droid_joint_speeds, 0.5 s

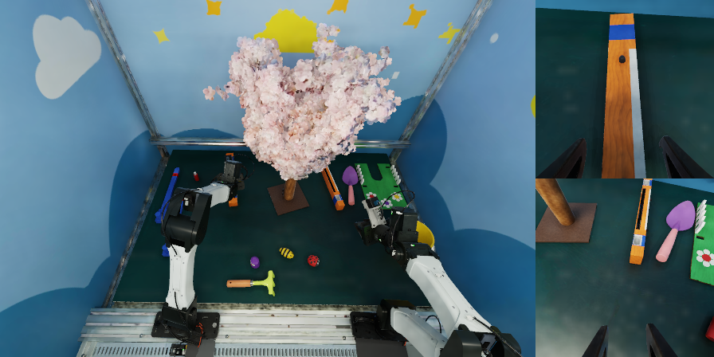R joints 1 56 31 -17 -17 -15, 294 -272 123, 72 25 -65, 33 -94 0, 33. L joints -13 124 79 1 -17 -16, 550 220 45, 75 12 -65, 16 -99 0, 61. Camera -126 62 870, 64 0 -77, 1 -100 1

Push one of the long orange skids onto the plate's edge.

[0.00, 0.00, 0.00, 0.00, 0.00, 0.00, 0.63, 0.00, 0.10, 0.07, 0.03, 0.00, 0.00, 0.32]
